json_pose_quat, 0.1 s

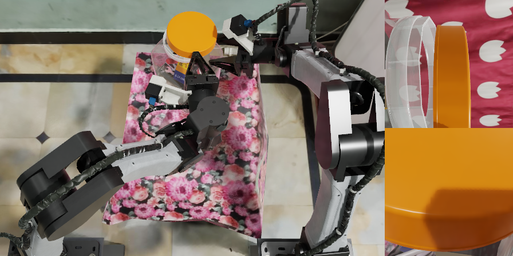R 464 -84 199, 18 94 -30, 98 -19 0, 58. L 408 -36 257, 99 12 -6, 7 -8 99, 20. Camera 32 -37 919, 32 1 -95, 0 -100 -1
{"right": {"position": [0.464, -0.084, 0.199], "rotation": [0.375, -0.621, -0.515, -0.456], "gripper": 0.058}, "left": {"position": [0.408, -0.036, 0.257], "rotation": [0.432, 0.506, 0.521, 0.534], "gripper": 0.020}}

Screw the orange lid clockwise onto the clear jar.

{"right": {"position": [0.461, -0.081, 0.190], "rotation": [0.379, -0.630, -0.512, -0.444]}, "left": {"position": [0.408, -0.027, 0.254], "rotation": [0.422, 0.512, 0.524, 0.533], "gripper": 0.000}}
